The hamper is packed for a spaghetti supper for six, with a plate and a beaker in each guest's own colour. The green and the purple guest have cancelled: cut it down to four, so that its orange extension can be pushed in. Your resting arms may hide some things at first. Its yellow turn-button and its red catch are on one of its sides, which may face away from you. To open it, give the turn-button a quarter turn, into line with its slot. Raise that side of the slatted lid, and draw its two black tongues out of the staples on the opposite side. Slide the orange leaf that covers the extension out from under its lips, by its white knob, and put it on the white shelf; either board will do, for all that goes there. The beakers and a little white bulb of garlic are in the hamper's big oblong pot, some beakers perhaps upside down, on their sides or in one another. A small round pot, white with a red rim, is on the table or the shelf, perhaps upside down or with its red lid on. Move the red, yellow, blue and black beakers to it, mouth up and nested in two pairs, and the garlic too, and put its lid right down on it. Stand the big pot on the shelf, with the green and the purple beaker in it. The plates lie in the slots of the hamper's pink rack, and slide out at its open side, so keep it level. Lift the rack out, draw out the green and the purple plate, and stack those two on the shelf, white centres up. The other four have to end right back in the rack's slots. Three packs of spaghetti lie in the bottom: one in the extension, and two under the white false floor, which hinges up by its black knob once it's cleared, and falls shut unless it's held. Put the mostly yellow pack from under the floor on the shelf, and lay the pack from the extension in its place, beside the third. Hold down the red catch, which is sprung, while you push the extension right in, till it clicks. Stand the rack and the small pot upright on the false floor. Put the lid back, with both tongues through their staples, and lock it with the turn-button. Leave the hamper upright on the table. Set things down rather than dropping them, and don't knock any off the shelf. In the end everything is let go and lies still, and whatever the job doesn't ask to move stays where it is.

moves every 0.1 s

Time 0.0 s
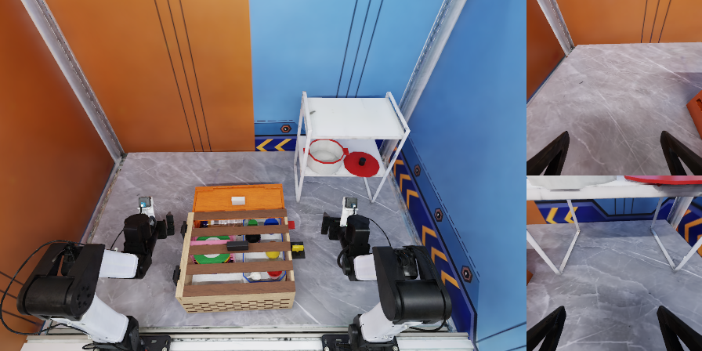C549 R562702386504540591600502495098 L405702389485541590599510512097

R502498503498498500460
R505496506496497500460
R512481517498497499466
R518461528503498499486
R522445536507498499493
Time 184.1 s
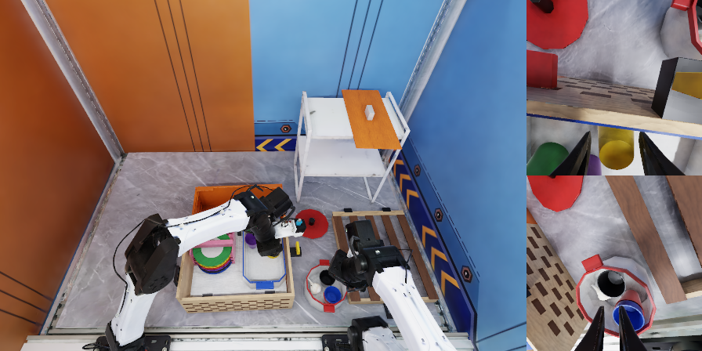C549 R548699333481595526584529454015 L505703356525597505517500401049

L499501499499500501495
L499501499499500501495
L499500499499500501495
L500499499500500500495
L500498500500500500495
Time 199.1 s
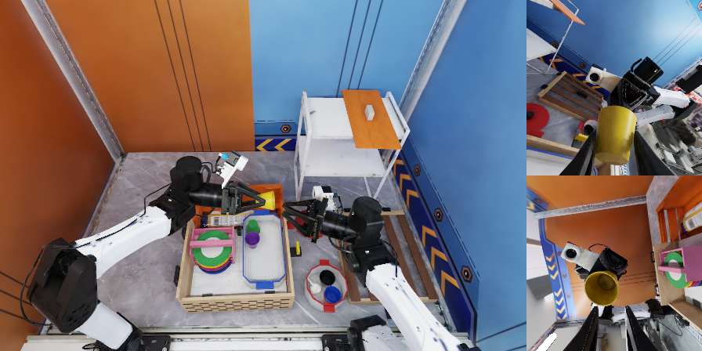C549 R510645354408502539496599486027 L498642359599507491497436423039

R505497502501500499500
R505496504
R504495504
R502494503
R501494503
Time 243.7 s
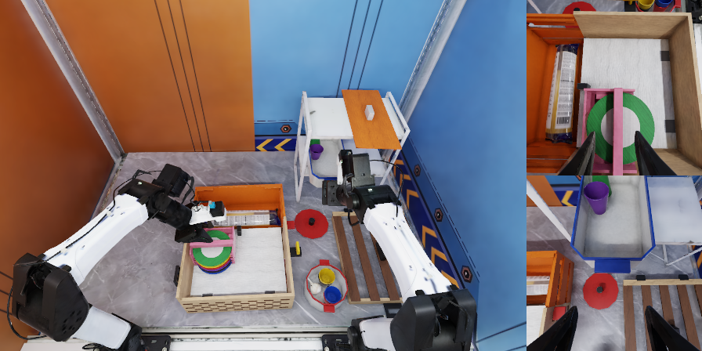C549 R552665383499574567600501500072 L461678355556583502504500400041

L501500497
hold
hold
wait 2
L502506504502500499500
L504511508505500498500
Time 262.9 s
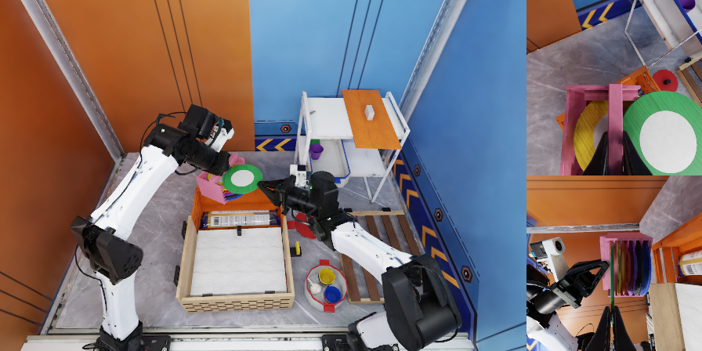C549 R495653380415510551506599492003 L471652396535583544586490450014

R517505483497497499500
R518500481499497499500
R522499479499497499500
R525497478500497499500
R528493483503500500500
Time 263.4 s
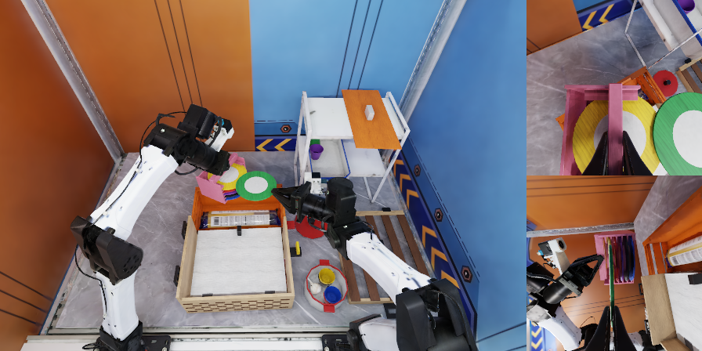C549 R506654374415512552506599487003 L471652396535583544586491450014

R530489487506502500500
R534486494510507500500
R537481499514511501500
R526477500516508501500 L501502499
R527476503517511500500 L501503499
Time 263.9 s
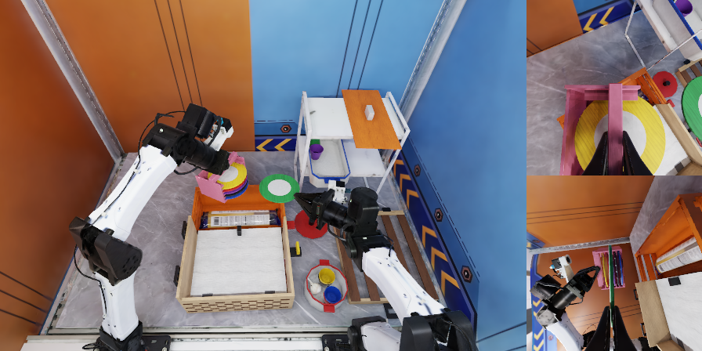C549 R520657373423513562504599484003 L471651396535582545586491450014

R531474508518514500500 L501503499
R530474508517514500500 L500504499
R534474509517516500500 L500504499
R536475509517517499500 L500504499
R530475507516514499500 L500504499
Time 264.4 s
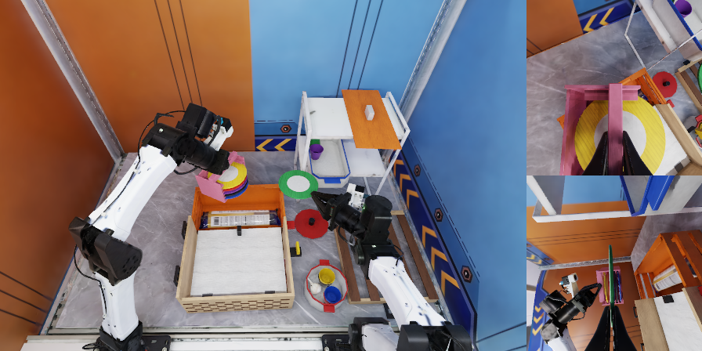C549 R534659376437511577502599487003 L471651396535582545586491450014

R533474508517515499500 L500504499
R535473508518516499500 L500504500
R530472506517514499500 L500504500
R532471507517515498500 L501504501
R535468507518516498500 L501505501
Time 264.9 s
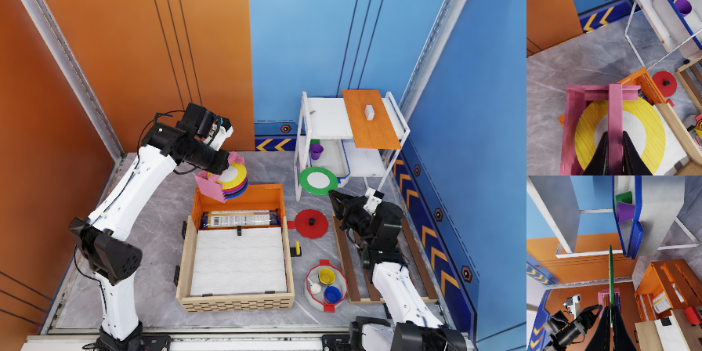C549 R547660379453509588499599490003 L471651396535582545586491450014

R530469505518514497500 L501504501
R534471506517516497500 L501504501
R536472507517516497500 L501504501
R530472507516514497500 L501504501
R535473507516516497500 L501504501
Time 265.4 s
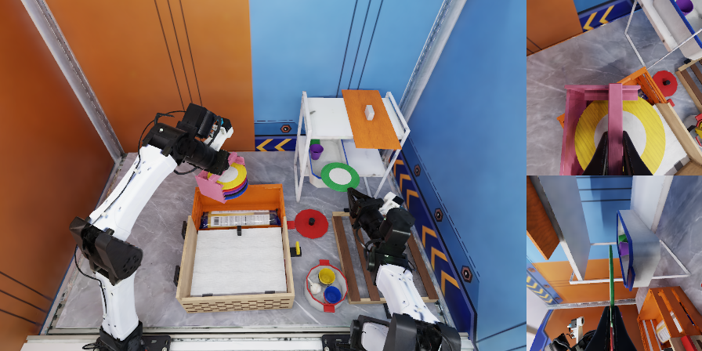C549 R561661381473505596498600494003 L471651396535583544586491450014

R537472507516517496500 L501502501
R530471505516514496500
R535471506516516496500
R537471507517518495500
R530471505516514495500
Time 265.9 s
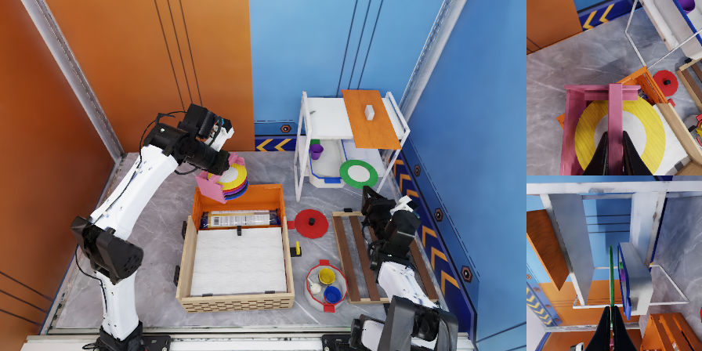C549 R574663384492503600497600497003 L471652396534583544586491450014

R530472512515514495500
R529470519515514495500
R523469518515511495500
R515464526514507495500
R507458534515503494500
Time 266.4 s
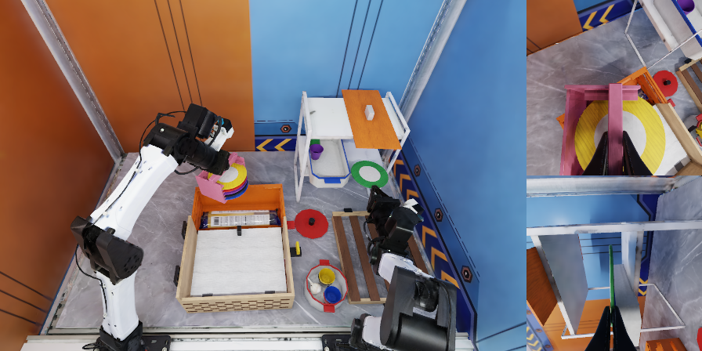C549 R583668390505506600496600495003 L471652396535583544586491450014

R503460533514502494500
R499462536513500494500
R496461537514499494500
R497459540515498494500
R495461539514497494500
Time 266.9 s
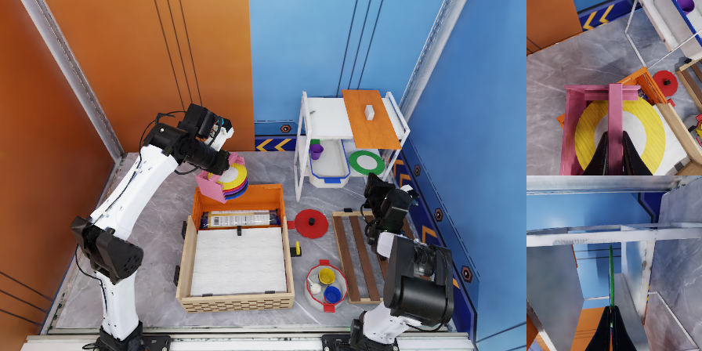C549 R584670403504507600496600493003 L471652396535583544586491450014

R498461528517497493500
R501461520520498493500
R503468511519499493500
R504471507518499493500
R502471505518499493500
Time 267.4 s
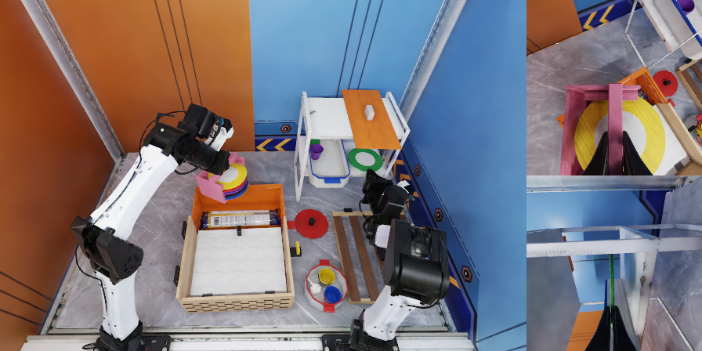C549 R585673409504505600496600496003 L471652396535583544586491450014

R500474503517499494500
R497477503515498494500
R496480501514498494500
R496480501513498495500
R496481500513499495500
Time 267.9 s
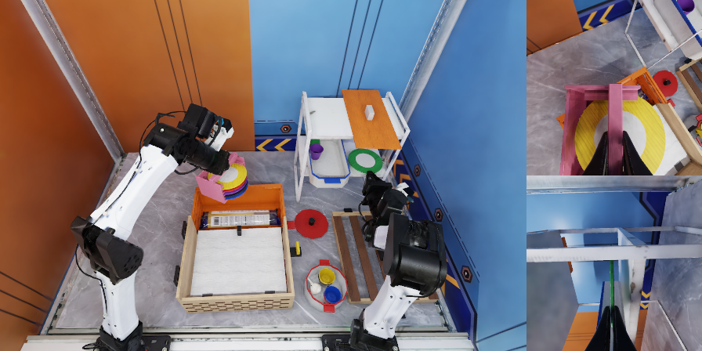C549 R586676410504502600497600498003 L471652396535583544586491450014

R497477500513499495500
R497477501512499495500
R497478501511499495500
R497480501510499496500
R497483501509499496500
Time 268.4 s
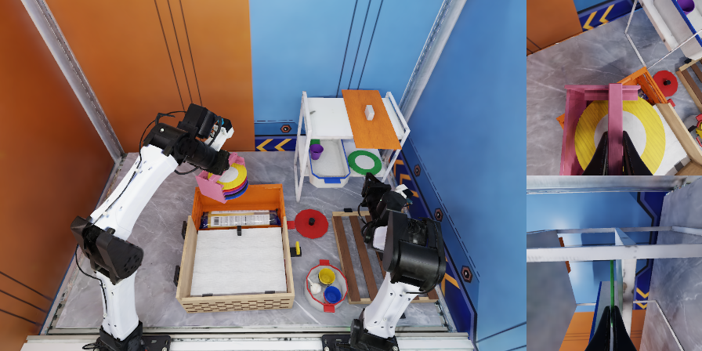C549 R586678410504502600497600498003 L471652396535583544586491450014

R497482501509499496500
R497480501509499496500
R497478502510499496500
R497477502510499496500
R497477502510499496500
R497476502510499495500
R497477502510499496500
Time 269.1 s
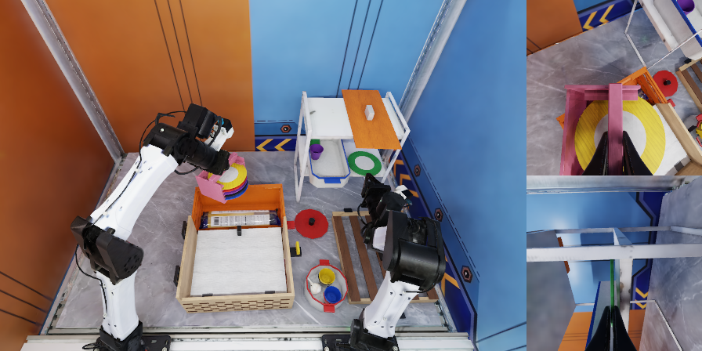C549 R586678410504501600497600499003 L471652396535583544586491450014

R498479501509499496500
R499482501507499496500
R499486501505499497500
R499490501504499498500
R499493501502500498500
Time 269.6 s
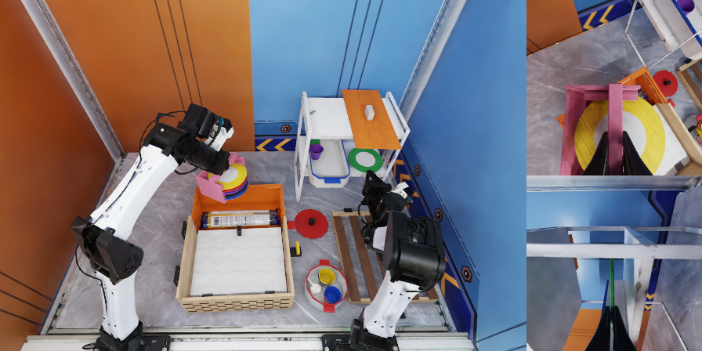C549 R586675410503495600500600505003 L471652396535583544586491450014

R500495502
R501498502
R501498501
hold
hold
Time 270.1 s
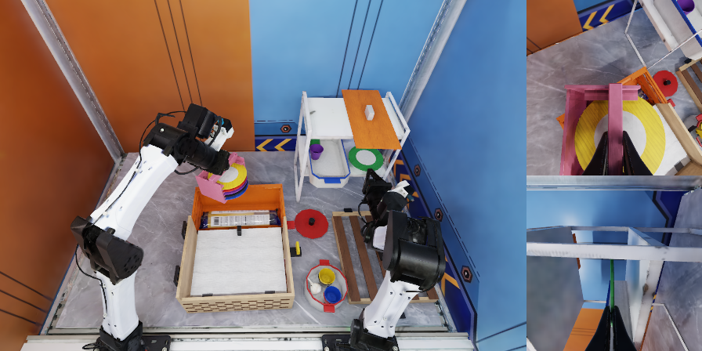C549 R586673410503494600501600506003 L471652396535583544586491450014

hold
R500506500498500501500
R500511500497500501500
R500511500497500502500
R500515500496500502500
R501518500496500502500
R500518500495500502500
R500518499495500502500
R500516499496500502500
R500516499496500502500
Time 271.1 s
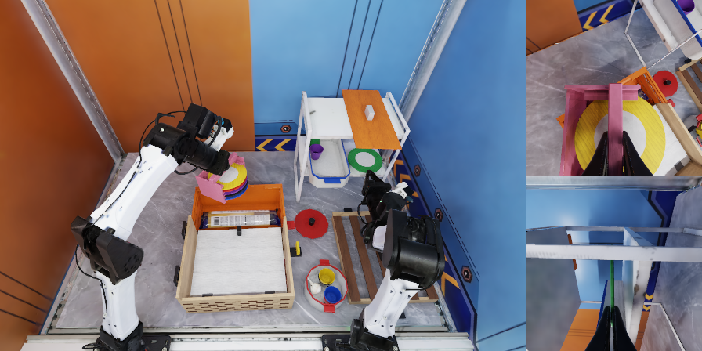C549 R586676410503496600501600504003 L471652396535583544586491450014

R500518499495500502500
R500518498495500502500
R500516498496500502500
R500516498496500502500
R499515498496500502500
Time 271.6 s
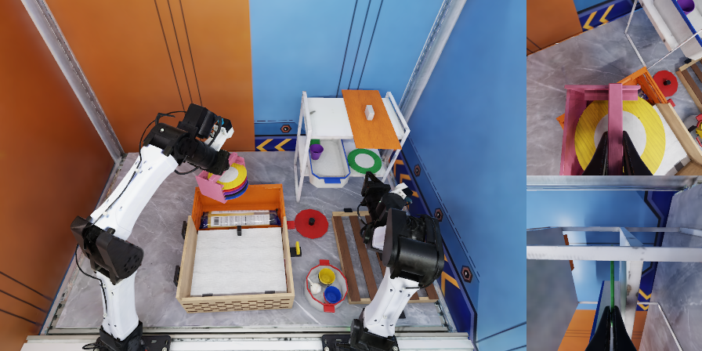C549 R586677410503497600500600503003 L471652396535583544586491450014

R499514498496500502500
R499513498497500502500
R500512498497500502500
R500510498497500501500
R500506498
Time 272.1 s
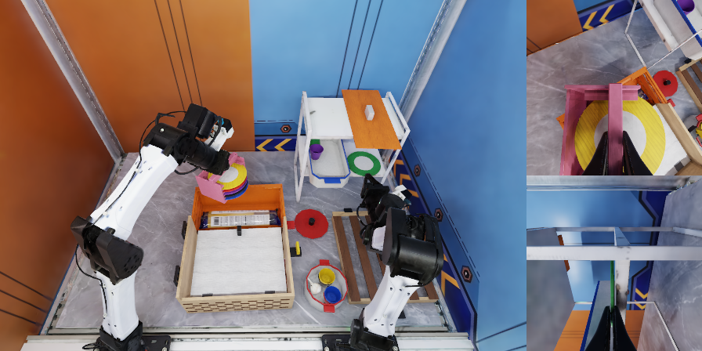C549 R586680410503499600500600501003 L471652396535583544586491450014

R499503499
R499502499
hold
hold
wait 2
R500500500500500501520
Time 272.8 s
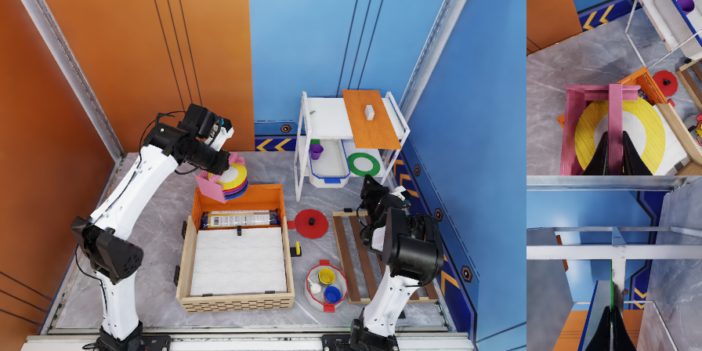C549 R586681410503500600499600500006 L471652396535583544586491450014

R500500500500500501520
R500500500500500500512
hold
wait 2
R500500491500501500500
R500499482499501501500
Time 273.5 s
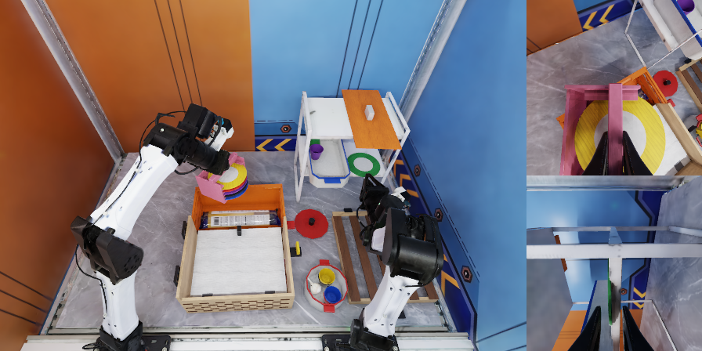C549 R585682409503502600499600498022 L471652396535583544586491450014

R499497473499502501500
R500489470
R489488471501497500486
R478491473499492500487
R468493474497487501494
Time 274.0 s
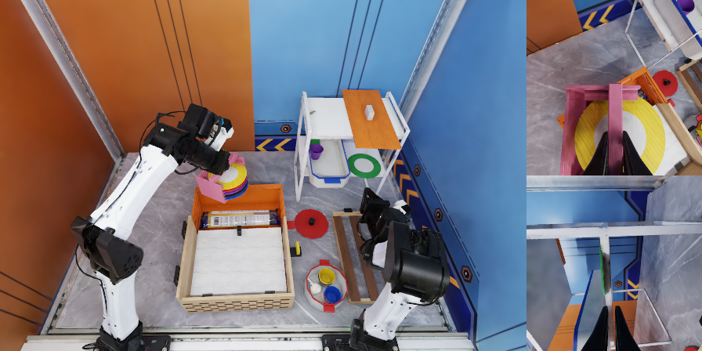C549 R582683397502506600497600494007 L471652396535583544586491450014

R462492476498484501500
R457492478498482501500
R455493480498482500500
R454491480498482500500
R454490480499482500500
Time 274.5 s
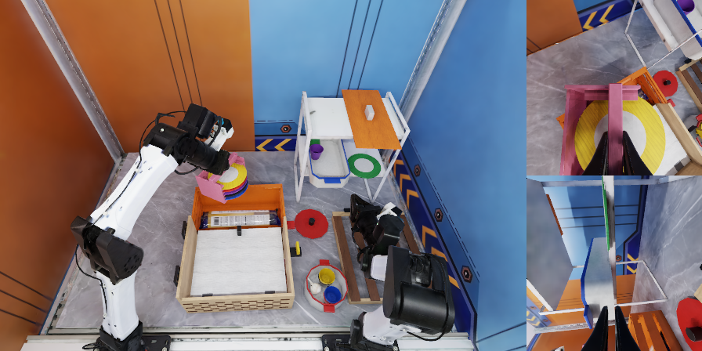C549 R569680389484508598496600491007 L471652396535583544586491450014

R458491481499484500500
R458493482498483499500
R457493482498483499500
R461493484499484499500
R459493484499483499500
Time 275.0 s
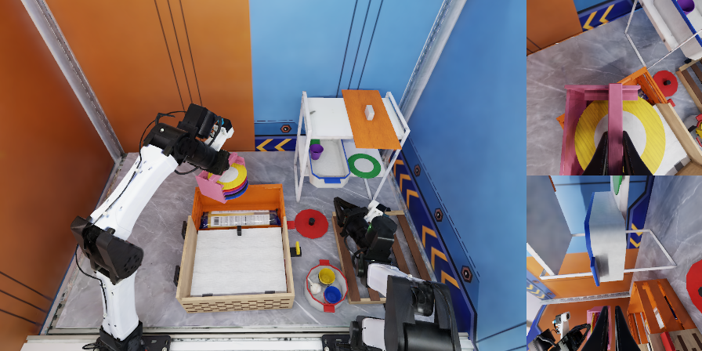C549 R552675382463508593498600491007 L471652396535583544586491450014

R458492486499483499500
R461492487499484498500
R460488489500483498500
R459485491501483498500
R464483495502485498500
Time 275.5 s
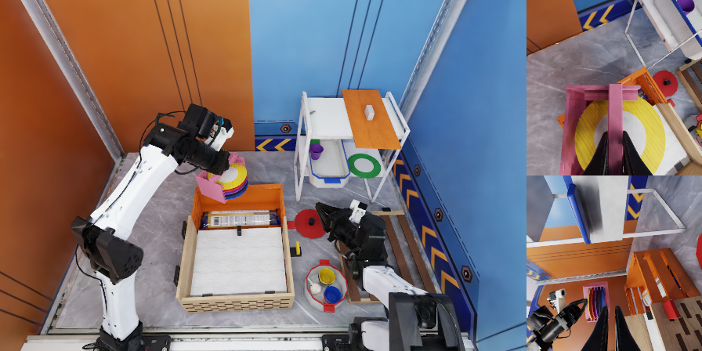C549 R538675377446511584499599486007 L471652396535583544586491450014

R462478496504484499500
R460477496504483499500
R464479496504484499500
R462480496503483499500
R461482496502483499500
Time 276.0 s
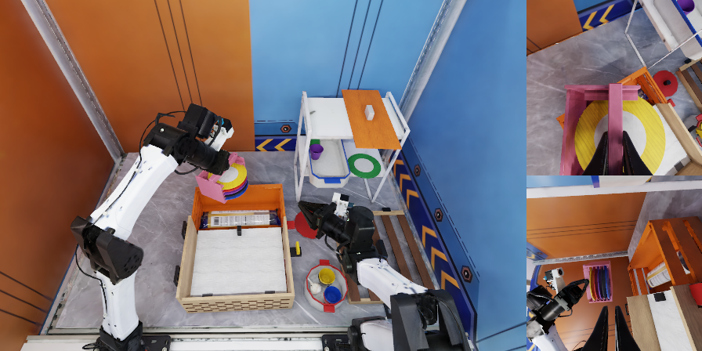C549 R523669375430510570501599487007 L471652396535583544586491450014

R464483496502484499500
R463478498505485499500
R463475501507486499500
R468477502507489499500
R469480508506490500500
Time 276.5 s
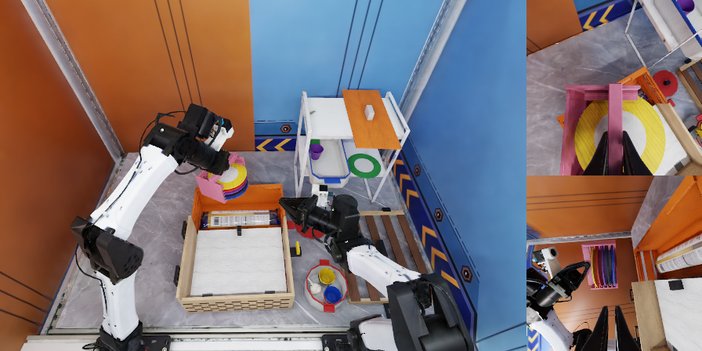C549 R510664374419509558503599489007 L471652396535583544586491450014

R469484513505491499500
R470487522504494499500
R475486527505498500500
R480487527505500500500
R482489526506502500500
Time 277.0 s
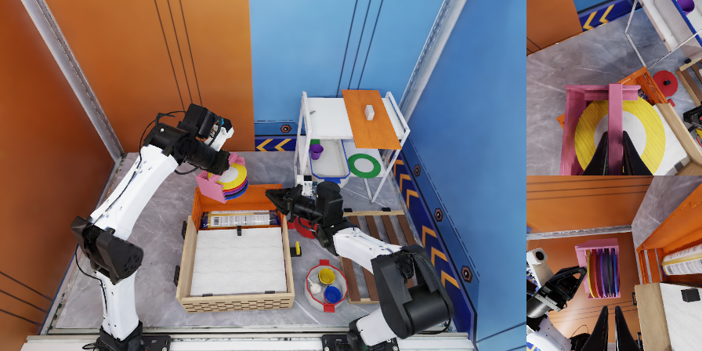C549 R500664382415511552505599488007 L471652396535583544586491450014

R481487522506502500500
R481486519507501501500
R481485516507500501500
R483485514507500501500
R488484510507501501500
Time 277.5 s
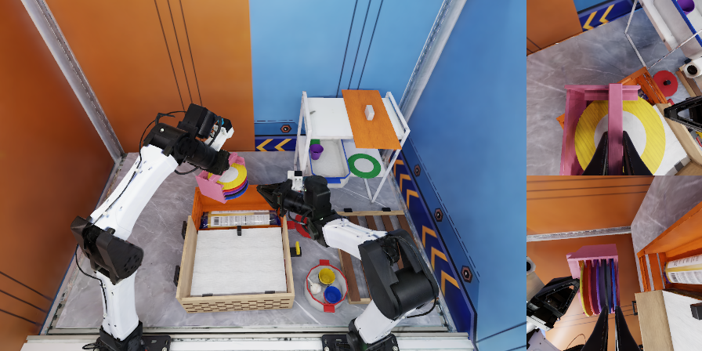C549 R493666387415512552506599488007 L471652396535583544586491450014

R489484509507500501500
R489484509507500501500
R489484509506500501500
R489485509506500501500
R489486508506500501500
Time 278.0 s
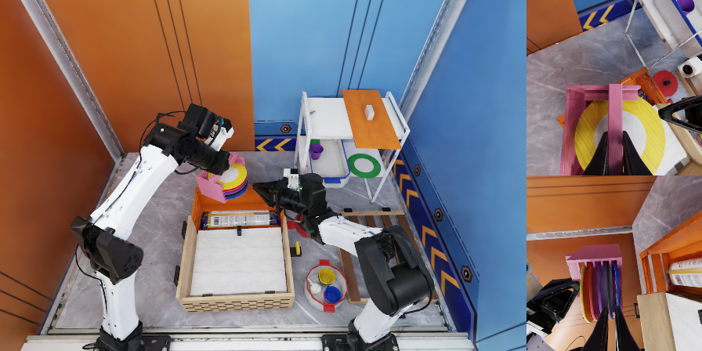C549 R491665389415511551506599488007 L471652396535583544586491450014

R491487508506500501500
R490488507505500501500
R490486507506500501500
R491485507506500502500
R493486506506500502500
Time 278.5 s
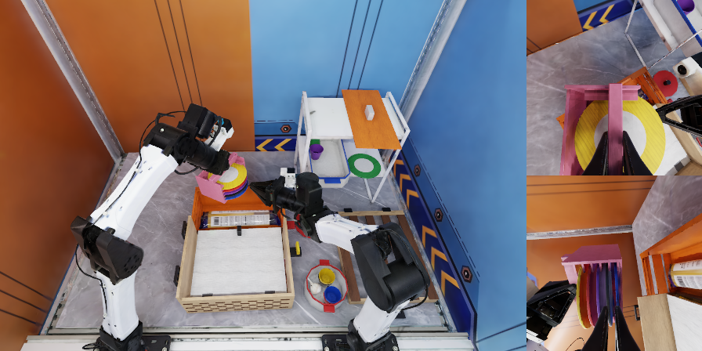C549 R489665389415511551506599488007 L471652396535583544586491450014

R495486506506501501500
R495485505506501502500
R495484505506500502500
R495484505506500502500
R496486504505500501500
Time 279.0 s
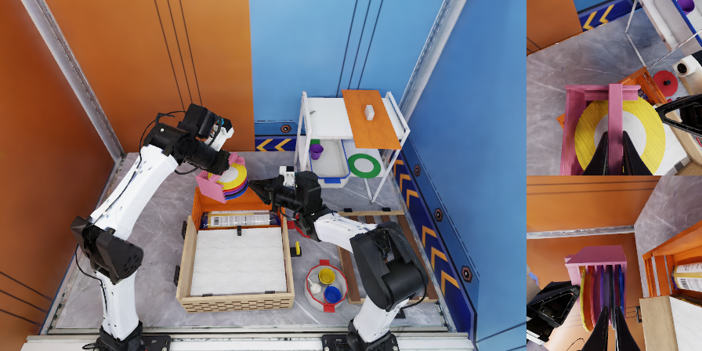C549 R488663390415509551505599491007 L471652396535583544586491450014

R498491502504500501500
R499497501
hold
hold
hold
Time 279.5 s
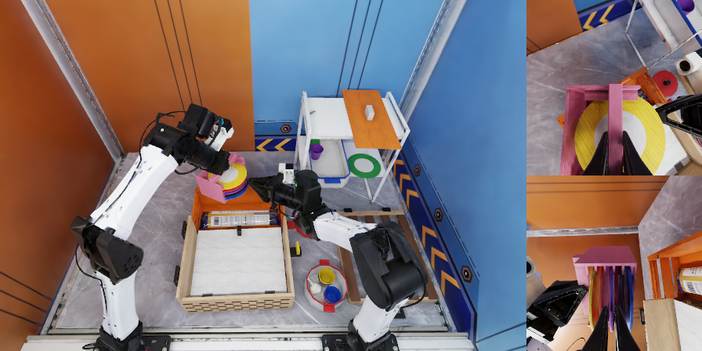C549 R487662391414507551504600493007 L471652396535583544586491450014

hold
hold
R497500497
R494500495500498500500
R494501495
R494500494
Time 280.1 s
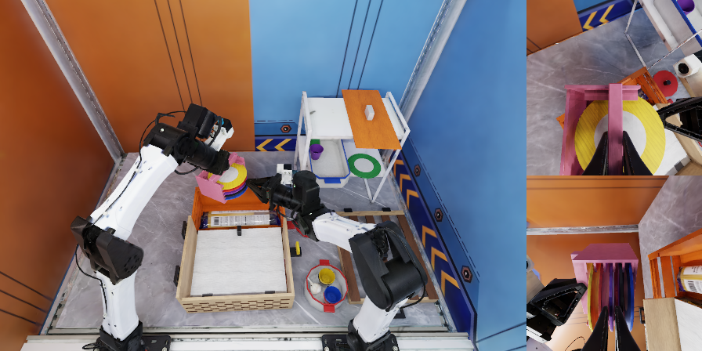C549 R486662390414507550505600494007 L471652396535583544586491450014

R494500494499498500500
R495500495
R495501495
R494500495499498500500
R494500494
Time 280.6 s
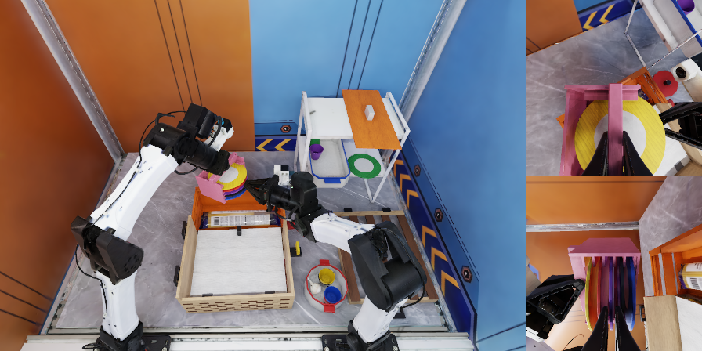C549 R483662388413507549505600494007 L471652396535583544586491450014

R494500494
R496501496
R498500497
hold
hold
hold
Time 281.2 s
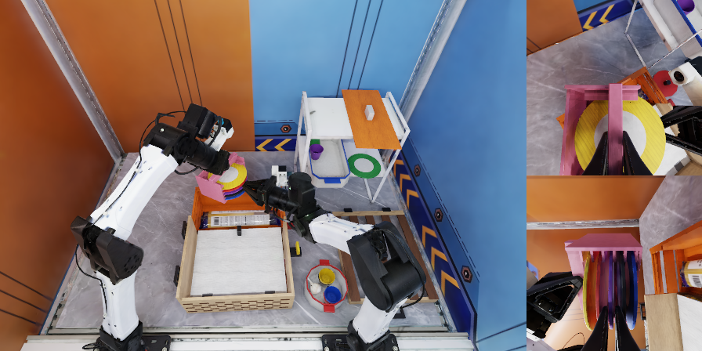C549 R482662387412507548505600494007 L471652396535583544586491450014

R500500499499499500495
R500501499499499500495
hold
R501502499
hold
R501502500499500500508
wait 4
R502502498499500500505
R504503496
R507503494499501499500
R510503492
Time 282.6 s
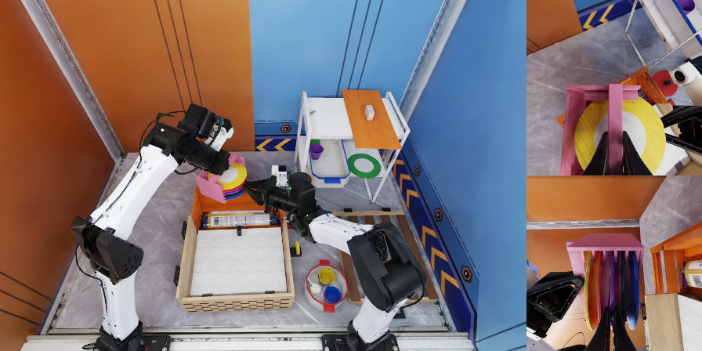C549 R482661387412507548505600494003 L471652396534583544586491450014

R512502490
R513502491499502500500
R511502493
R510502494
R511502494
